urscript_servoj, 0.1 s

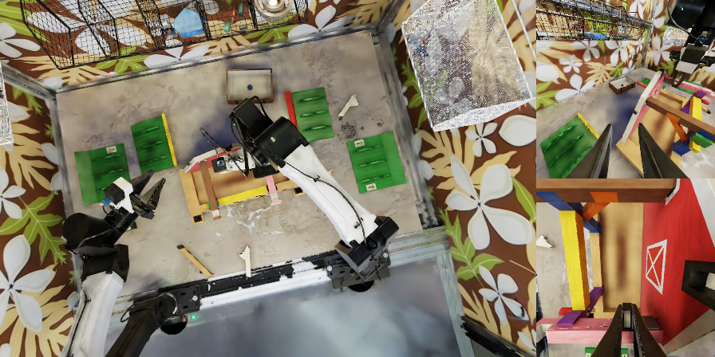R joints 29 118 117 -80 -14 -63, 351 -55 176, -1 27 -96, 100 6 0, 11. L joints 4 77 33 28 50 8, 360 194 208, 66 -74 -17, -74 -67 7, 34. Camera 248 -70 867, 8 -2 -100, -21 -98 0
servoj([0.5058, 2.0671, 2.0420, -1.3967, -0.2481, -1.0955]) # right
rq_move(225) # right
servoj([0.0649, 1.3458, 0.5756, 0.4968, 0.8761, 0.1483]) # left
rq_move(161) # left

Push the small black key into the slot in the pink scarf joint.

servoj([0.4944, 2.0730, 2.0452, -1.4285, -0.2086, -1.0941]) # right
rq_move(255) # right
